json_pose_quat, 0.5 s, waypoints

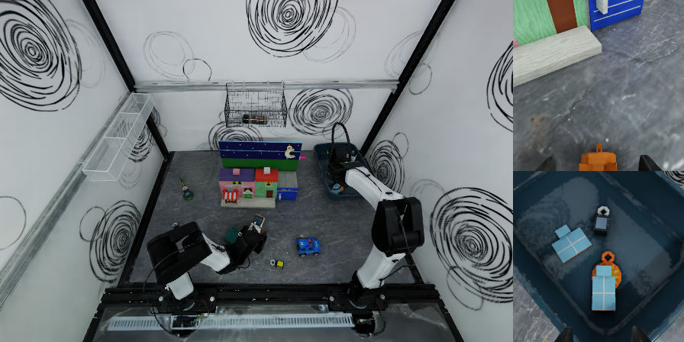R 445 -323 157, 51 -40 -76, -62 -78 0, 40. L 248 42 40, 75 -42 -51, -50 -87 -2, 54. Camera -128 55 890, 64 0 -77, -1 -100 0
{"right": {"position": [0.445, -0.323, 0.157], "rotation": [0.114, 0.886, -0.309, 0.326], "gripper": 0.040}, "left": {"position": [0.248, 0.042, 0.040], "rotation": [0.118, 0.837, -0.230, 0.482], "gripper": 0.054}}

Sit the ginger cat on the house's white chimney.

{"right": {"rotation": [0.115, 0.886, -0.309, 0.326]}, "left": {"position": [0.251, 0.039, 0.040], "rotation": [0.118, 0.836, -0.229, 0.484], "gripper": 0.055}}
